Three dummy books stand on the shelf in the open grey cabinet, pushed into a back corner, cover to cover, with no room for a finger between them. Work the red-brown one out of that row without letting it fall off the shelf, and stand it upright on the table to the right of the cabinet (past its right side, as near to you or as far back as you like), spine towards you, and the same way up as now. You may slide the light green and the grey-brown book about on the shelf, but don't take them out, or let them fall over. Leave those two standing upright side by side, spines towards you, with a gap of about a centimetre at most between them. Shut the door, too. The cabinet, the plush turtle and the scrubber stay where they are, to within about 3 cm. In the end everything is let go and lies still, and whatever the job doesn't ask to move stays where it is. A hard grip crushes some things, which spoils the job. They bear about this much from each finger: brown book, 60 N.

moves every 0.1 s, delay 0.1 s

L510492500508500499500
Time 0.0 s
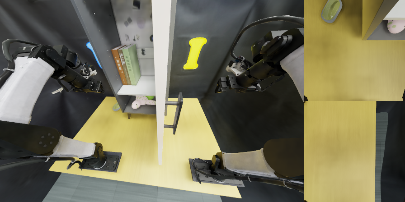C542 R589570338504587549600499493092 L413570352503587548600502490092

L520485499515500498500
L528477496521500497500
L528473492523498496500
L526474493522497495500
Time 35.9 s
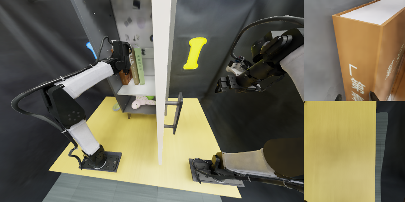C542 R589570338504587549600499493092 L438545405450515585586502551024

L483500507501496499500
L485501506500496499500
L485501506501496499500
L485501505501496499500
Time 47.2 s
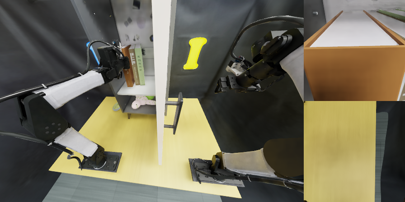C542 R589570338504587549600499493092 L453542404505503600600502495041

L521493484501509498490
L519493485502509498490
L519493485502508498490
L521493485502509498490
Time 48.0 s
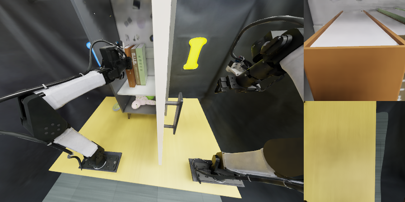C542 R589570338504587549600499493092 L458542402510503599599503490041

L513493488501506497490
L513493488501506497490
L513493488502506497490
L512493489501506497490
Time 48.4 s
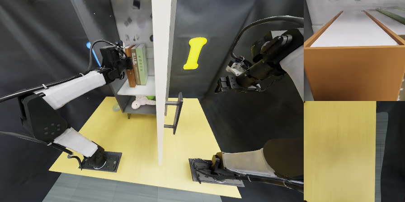C542 R589570338504587549600499493092 L459542402511503599599503489041

L507493490501505497490
L502494492501503498490
L499496495
L498498498
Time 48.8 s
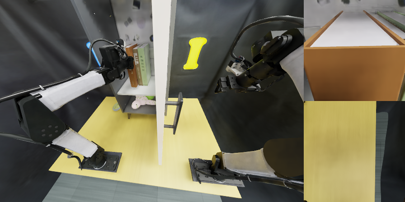C542 R589570338504587549600499493092 L462540399517502599599501483041

L498501501
L498501501
L498501501
L498501501
L498501501
L498501501
L498501501
L498501501
L498501501
R488499498505495502491 L490500500500497500490
R476498495509489504491 L481499499500496500490
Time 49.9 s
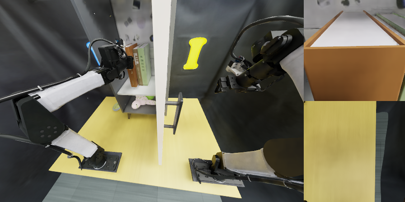C542 R589570339504587550600499493088 L461540399517502599599500483041

R467497491512485506486 L478498484500496500490
R461493490513482507490 L478495471
R467495493510485507495 L481494473501497501490
R469497495509485507490 L483492471502497501490
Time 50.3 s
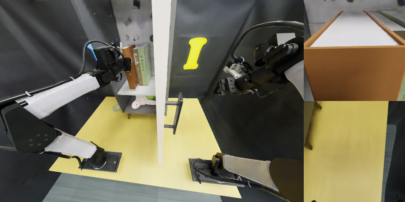C542 R581569335493580560600504506074 L457539391517501599599498483041

R469499496509485507491 L485498469500497502490
R469498495509485506495 L487502469499497503490
R469496493510485506490 L486498467499498503490
R469496493510486506491 L484495466500497503490
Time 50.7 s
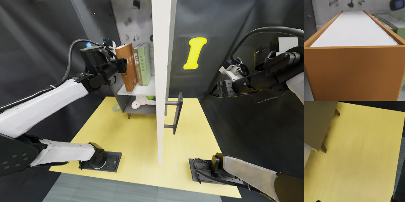C542 R574569335482573566598508518061 L455538379519501598598498481041

R469497493509485506495 L483495464499497503490
R476498495506489505500 L487496477500496502490
R472498494508487506491 L486494480499497503490
R466498493510484507491 L486495480497499504490
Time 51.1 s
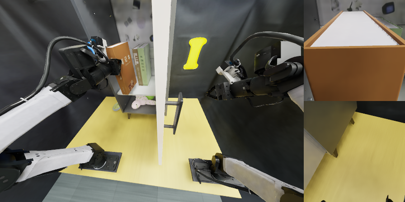C542 R567568334471566569595510530052 L451534367521500598598498479041

R464497490511483507486 L483496472496500504490
R466496490510484507490 L481488466499502502490
R469498490509485507495 L480483462500503501490
R476500492505488506500 L486484474
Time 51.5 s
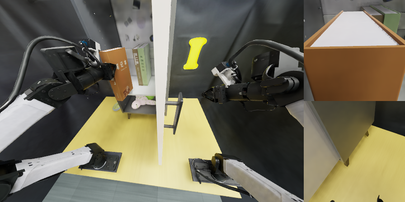C542 R558567332458555572589510545039 L446537355523509597597500477041

R472499491506487506491 L488487477501501500490
R467497491510484507491 L487492477500501501490
R461498488511482509486 L483496472499501502490
R460499486510481510490 L482493469500501502490
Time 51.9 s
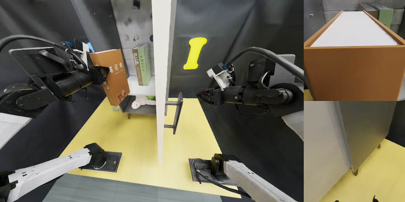C542 R549565330445544571581506558025 L442537345526510596596499474041

R459499485509481510486 L479495469499499502490
R460500485508482509491 L476495469500497501490
R470502487504486508495 L481495479500497501490
R470503489504487507494 L476497483500492501490
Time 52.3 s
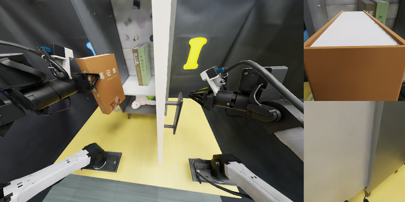C542 R538564327431530565569502572012 L436538334528512595596498472041

R466501491505487507494 L471501485499488502490
R462503492504488506492 L463505489498482502490
R466505495501492505500 L455505495499475502490
R470507501498498503500 L455505502499473502490
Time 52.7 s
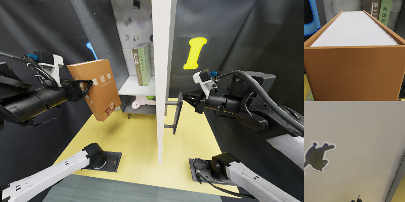C542 R525562323417517553554498584000 L429542327521516597598497479041

R474508507496502501500 L458506505499473503490
R479509510495505500500 L464508506499476504490
R488508511496506500500 L474510506497482504490
R496505509497506500500 L477510506497484505490
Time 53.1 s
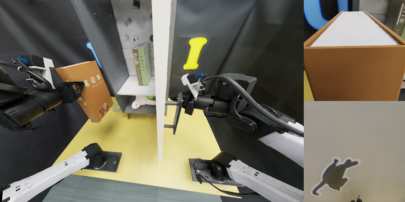C542 R516563323416518551552499586000 L420543327503515599600496498041

R501503506498505501500 L481509506497486505490
R501502504498503501500 L486509505497489505490
R500502502 L487507505497490504490
R500503502 L485507505497489504490
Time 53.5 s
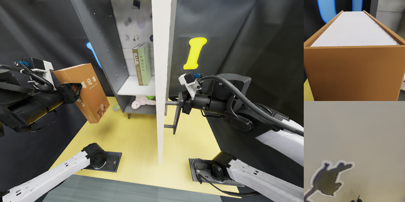C542 R516564325418519553554500584000 L416545328494516598600496507041

R500502501 L484507504497489504490
R499502501 L487507505497491504490
R499503500 L491505505497493504490
R500503500 L496503505498496504490
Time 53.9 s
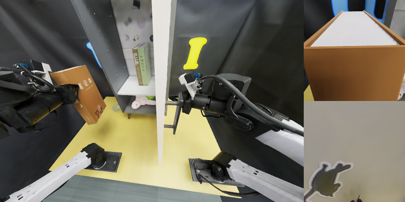C542 R516564325418519554555501583000 L412546328485517597599496516041

R500502500 L498502505498497504490
L497503505498497504490
L495502504498496504490
L496502504498496504490
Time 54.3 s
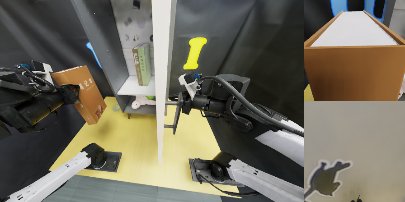C542 R516564325418519554555502583000 L412546328485517597599496516041

L497501504498497504490
L497501504498497504490
L498501504498498503490
L499501503
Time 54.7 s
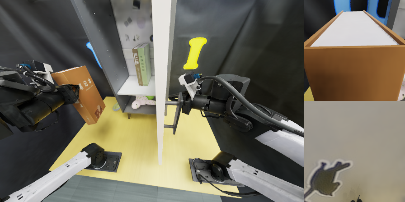C542 R516564325418519554555502583000 L411547329482518597598498518041

hold
L502499500
L502499500
hold
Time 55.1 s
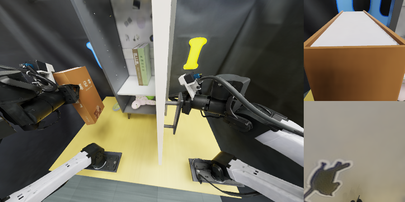C542 R516564325418519554555502583000 L411547329481519596598500519041

hold
hold
R493500501501501500500
R487500503
R482500505500503500500
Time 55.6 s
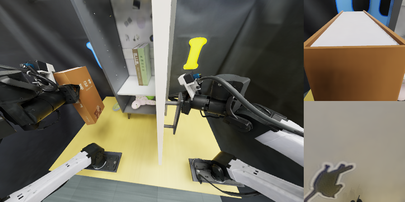C542 R513563324417518553554500584000 L411547329481519596598500519041

R481503509498506499500
R479500511499510500500
R474499512499511500500
R471498516499514500500
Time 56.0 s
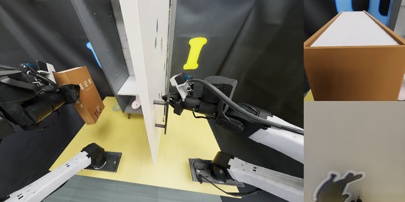C542 R506565326421518558559499581000 L411547329481519596598500519041

R469497519499516500500
R470497523499518500500
R472497526499519501500
R475497529499519501500
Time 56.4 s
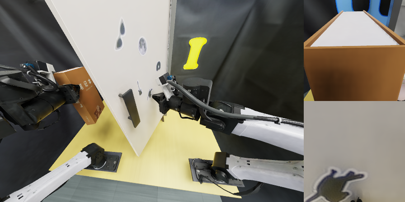C542 R496565330428519567568499573000 L411547329481519596598500519041

R477498531499519500500
R480494533500519501500
R482490535501519502500
R484490537501520503500
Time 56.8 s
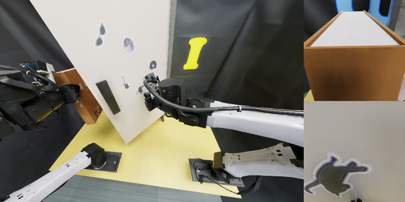C542 R484567339442522578580497560000 L411547329481519596598500519041

R487490539501520503500
R491491538502519503500
R494491537502518503500
R497491535501516502500
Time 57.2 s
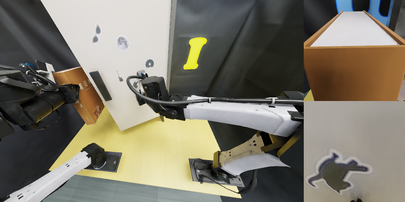C542 R478568349455522587588497547000 L411547329481519596598500519041

R498489534501515503500
R501489531501513503500
R505489529502513503500
R507490527502512502500
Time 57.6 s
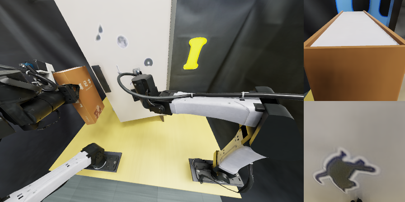C542 R475568357465521591593497537000 L411547329481519596598500519041

R508490525501511502500
R508491520501509502500
R508491518501508502500
R507491517501507502500
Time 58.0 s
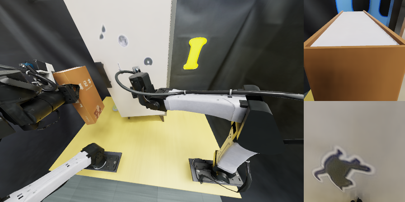C542 R475567361470521593595497531000 L411547329481519596598500519041

R505491516501506502500
R505492516501506502500
R506492516501506502500
R506493516501506502500
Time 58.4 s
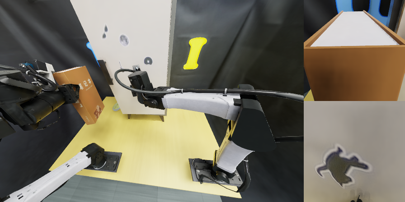C542 R476567364474521594596497527000 L411547329481519596598500519041

R506493513501506502500
R505493510501505502500
R504493508501504502500
R504492507501503502500
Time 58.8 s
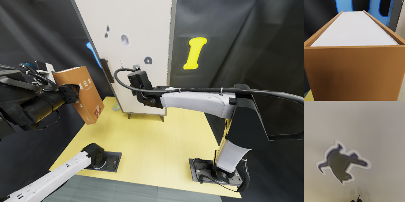C542 R476567366477521595597497525000 L411547329481519596598500519041

R504492507501503502500
R504492507501502501500
R504494506
R503497504
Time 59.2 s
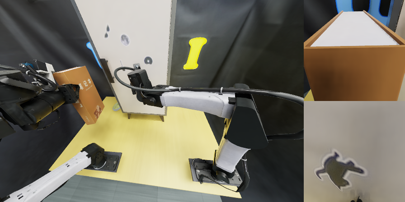C542 R477565367478520596597498523000 L411547329481519596598500519041

R501499502
R501499502
R501499502
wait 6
R499500486 L502503498495501499490
R497500472 L503506497490502499490
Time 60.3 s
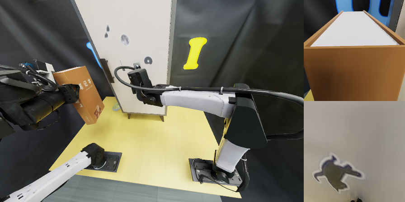C542 R477565367478520595597498523000 L411547328482521596598501519041

R496500458 L505507497488502497490
R497501460 L507504499492503496490
R509498457498499501500 L510505498491505495490
R524496458496499501500 L513507495488507495490
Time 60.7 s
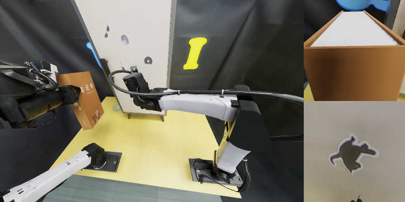C542 R475567359480521596597495522000 L412550327484533593599502516041

R527494459496499502500 L513507495488507496490
R531491465496498503500 L519508495487511496490
R535496472495497502500 L524509493486515496490
R538501476493496501500 L529509490486519497490
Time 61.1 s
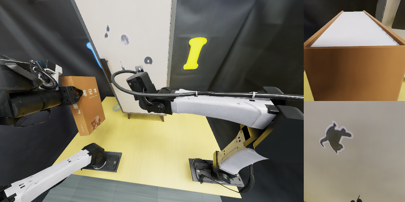C542 R486565351481526595598495521000 L416552324493549587600502507041

R537502477493495501500 L533508490488523498490
R538503479492494502500 L535505491492525499490
R538505480492494502500 L536503492495527500490
R537506480491493501500 L539502492498528500490
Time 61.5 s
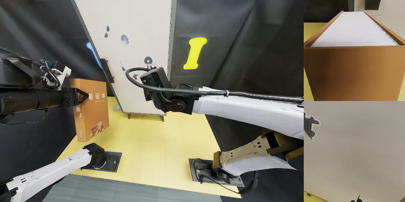C542 R500563347481532593597495522000 L425554322512557581599499486041

R535507479491493501500 L540502492500529501490
R534508479491492501500 L543501492502529500490
R534509479491492501500 L544501494504527500490
R530510480491492500500 L546507496504523499490
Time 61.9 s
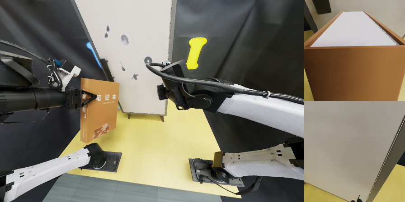C542 R512562344480539590597496524000 L436552319535555576591498459041

R525510481492492500500 L544515500504518500490
R519512482493492500500 L536516503504512500490
R517513483493492499500 L533518503504508499490
R517513483493493498500 L535518502504507498490
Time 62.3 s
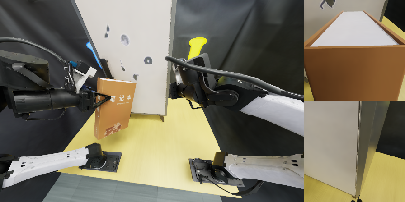C542 R524562341478545587597499525000 L454554319555549568578499437041

R517513484493493498500 L537519501505507498490
R510511486495493499500 L524516502503503499490
R511509486495493499500 L524518503503501500490
R515510485494493499500 L529519505504500498490
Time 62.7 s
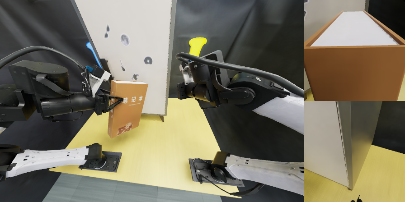C542 R531563340478549584597499526000 L465557319563543565572498431041

R517509485494493499500 L533521505504501498490
R518506484494494500500 L533527505503500500490
R518505484494494500500 L534527504504500500490
R514503486495494501500 L529524503504499500490
